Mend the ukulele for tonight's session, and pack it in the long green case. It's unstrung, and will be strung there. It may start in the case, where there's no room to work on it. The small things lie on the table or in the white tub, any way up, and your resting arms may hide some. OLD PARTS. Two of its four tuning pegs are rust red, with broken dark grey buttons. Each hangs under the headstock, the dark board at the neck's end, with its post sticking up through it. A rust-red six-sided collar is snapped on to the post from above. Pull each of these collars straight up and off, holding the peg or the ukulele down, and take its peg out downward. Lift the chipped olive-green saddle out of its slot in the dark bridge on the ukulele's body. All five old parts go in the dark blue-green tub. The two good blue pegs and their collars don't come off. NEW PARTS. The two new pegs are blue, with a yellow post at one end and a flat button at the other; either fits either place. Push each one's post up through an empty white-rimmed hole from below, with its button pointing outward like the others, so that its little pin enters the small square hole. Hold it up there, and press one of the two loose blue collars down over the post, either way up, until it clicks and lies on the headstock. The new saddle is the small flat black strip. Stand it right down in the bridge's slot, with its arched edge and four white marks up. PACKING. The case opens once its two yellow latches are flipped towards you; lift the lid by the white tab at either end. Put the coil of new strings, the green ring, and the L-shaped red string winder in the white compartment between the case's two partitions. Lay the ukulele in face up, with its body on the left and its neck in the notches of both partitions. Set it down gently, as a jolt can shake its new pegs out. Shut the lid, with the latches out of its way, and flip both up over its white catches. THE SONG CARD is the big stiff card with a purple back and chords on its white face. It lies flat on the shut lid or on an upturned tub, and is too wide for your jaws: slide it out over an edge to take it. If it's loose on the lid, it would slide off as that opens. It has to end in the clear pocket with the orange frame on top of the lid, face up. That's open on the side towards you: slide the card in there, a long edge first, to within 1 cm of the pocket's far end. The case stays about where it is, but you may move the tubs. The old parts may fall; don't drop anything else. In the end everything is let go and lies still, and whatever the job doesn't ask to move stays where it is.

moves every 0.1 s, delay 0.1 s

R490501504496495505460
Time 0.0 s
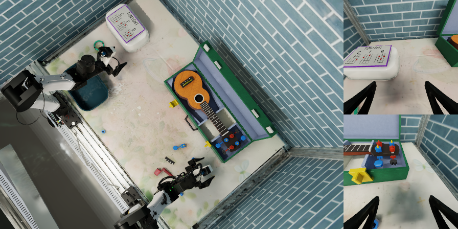C583 R545802223583543536545488411094 L437791356574537557559505420094

R481501509492491510460
R473498517490487516460
R470493527490484520471
R470496531489485525481
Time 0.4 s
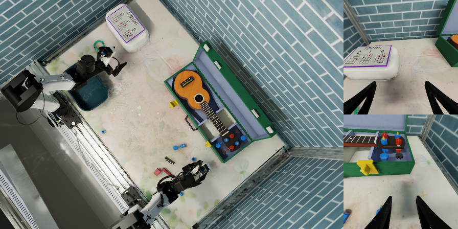C583 R541802226576553539552487416039 L437791356574537557559505420094

R468503530487488530495
R472506526486493531500
R476508523485497532500
R484510516485502529500
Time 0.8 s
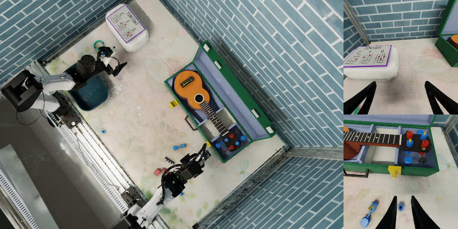C583 R536798238557571542565492424027 L437791356574537557559505420094

R490508512485506525500
R496506505486508518500
R500504501488509513500
R499504495490508508500
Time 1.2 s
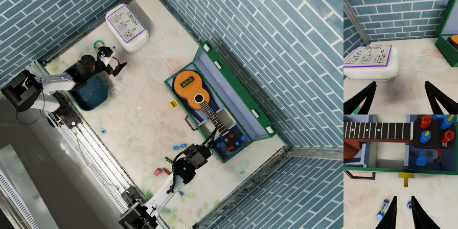C583 R536799245541585532564498423027 L437791356574537557559505420094

R498503494493506505500
R496501494495503503500
R497500497497502501500
R499498499
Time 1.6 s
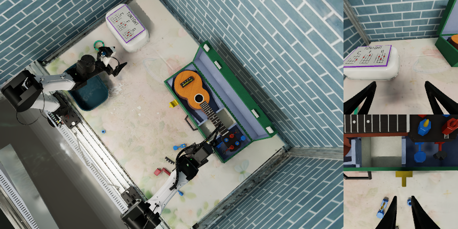C583 R535800244538589525561497421027 L437791356574537557559505420094

R500498500
R500498500
R501498500
hold
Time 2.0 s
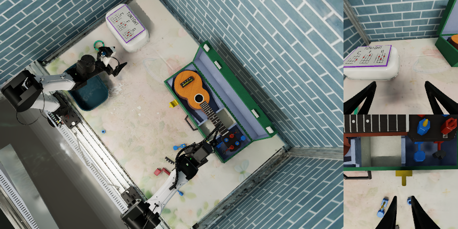C583 R535800244538589524560496420027 L437791356574537557559505420094

hold
hold
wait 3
R505503504
R509506507
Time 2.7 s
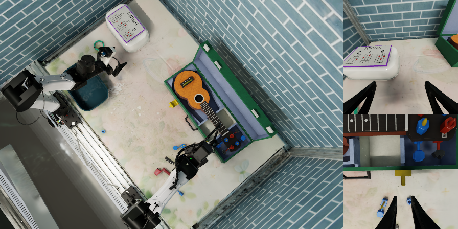C583 R535800243538589523559495420027 L437791356574537557559505420094

R511508509
R508505506
R509502506
R509500507
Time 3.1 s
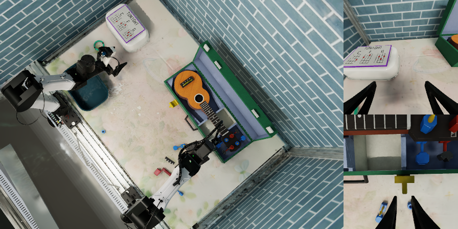C583 R537803245537591521560495420027 L437791356574537557559505420094

R511501508
R511503507
R511503507
R510501506
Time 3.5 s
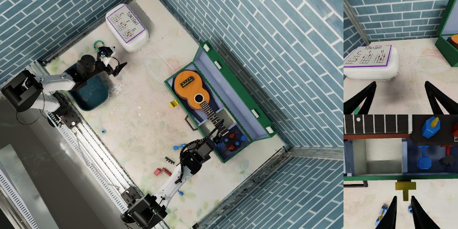C583 R539804247537590522559495420027 L437791356574537557559505420094

R509499504
R507498502
R506498502
R505498502
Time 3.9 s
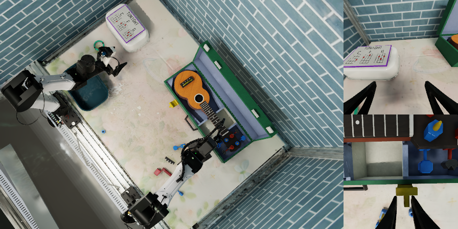C583 R540805248537590522559495420027 L437791356574537557559505420094

R505498502
R504499501
R503499501
hold
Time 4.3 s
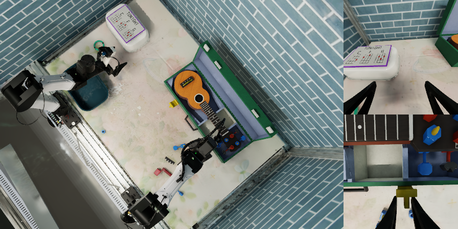C583 R540804248538590523559495420027 L437791356574537557559505420094

hold
hold
hold
R499501500500500501480
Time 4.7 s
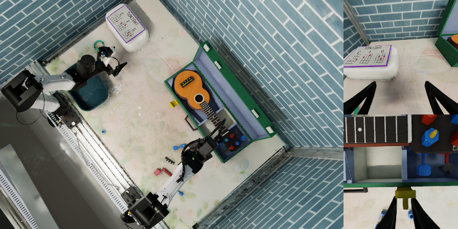C583 R541804248539589523560495420027 L437791356574537557559505420094

R499501500500500501480
R499501500500500501491
hold
hold
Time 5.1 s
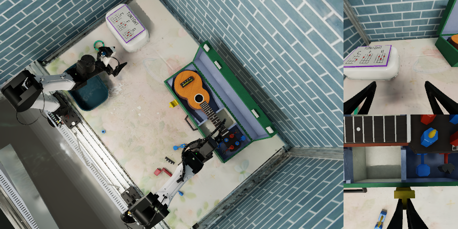C583 R541804248539589523560495420008 L437791356574537557559505420094

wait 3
R498502499505500494500
R497503499509500487500
R496505498514500481500
R497505497515501478500
R497505498516501478500
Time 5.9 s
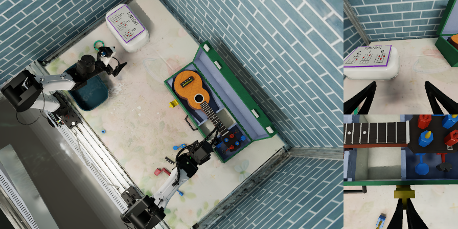C583 R541805248549581531559495420008 L437791356574537557559505420094

R497506498515501478500
R498506498515501478500
R498506498516501478500
R498506498516501477500
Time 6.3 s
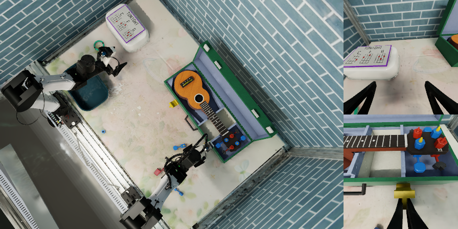C583 R540806247565562543558495419008 L437791356574537557559505420094

R498506498516501477500
R499504499511501484500
R499502499506501491500
R499501499502501496500
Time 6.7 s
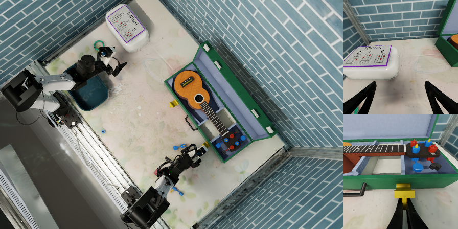C583 R540808247576541550557495418008 L437791356574537557559505420094

hold
hold
hold
hold
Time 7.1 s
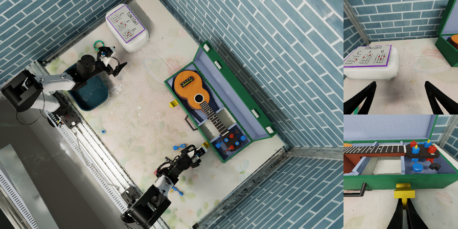C583 R540808247577539551557495418008 L437791356574537557559505420094

hold
R499501500500500499540 L497498499499500501500
R499501500500500499540 L495496498498499502500
R495496497501500499539 L492492497496498503500
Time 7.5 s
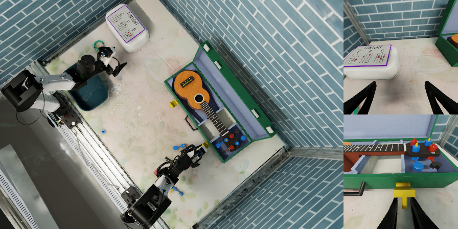C583 R540809247576541550557495418036 L437791356573538557559505420094

R492490495502501498518 L490486497496498503500
R488488492502501498509 L488484498495497504500
R486485489502501497500 L487483499494496505500
R488483487502502497500 L486483500493496506500
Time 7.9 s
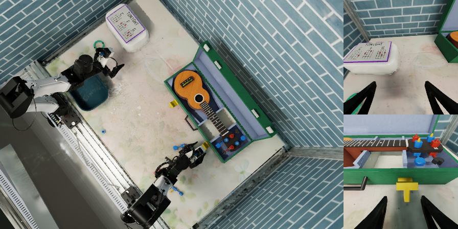C583 R537809246575542551558495419063 L434789354571543555560504420094

R488485486502502498500 L484484500493495506500
R495476491492500491500 L482486499492495507500
R501467495481498485500 L482487498491495508500
R507459505470494481500 L481485497491495509500
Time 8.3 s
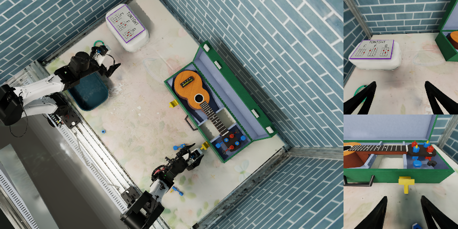C583 R534804245576539552559491420063 L430785353567550554561503421094

R513455513462491479500 L481484496491494509500
R511465523456486483500 L479485495491494509500
R506479526450483488500 L478486495490494509500
R502493530447479494500 L476486495490494509500
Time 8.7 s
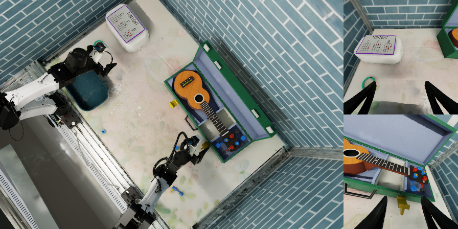C583 R539786254578537551563457435063 L426780351561560552564501423094

R500504533445477498500 L476485494490494510500
R498517533444475502500 L477484492491494510500
R495523531445474504500 L477484492491494510500
R494527528448473506500 L476485492491494509500
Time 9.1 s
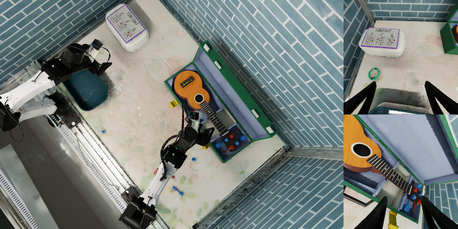C583 R543780273568555548570433477063 L421776350554569548566500425094

R494529525450472507500 L476485492491494509500
R493533519454473507500 L477486492492495509500
R491535513458474508500 L479488492492495509500
R488535502465478508500 L482491494493495508500
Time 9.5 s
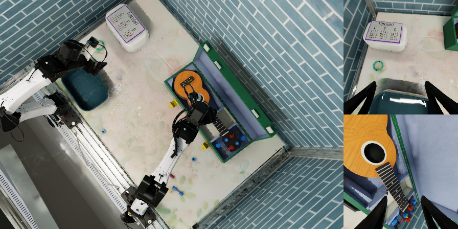C583 R546785290556574538572434523063 L417771348547576544569499428094

R488530496471482507500 L485494495494496507500
R488521488479488506500 L488497497496496505500
R490511487486493504500 L490497499498497503500
R491505487491496503500 L493496500499497502500
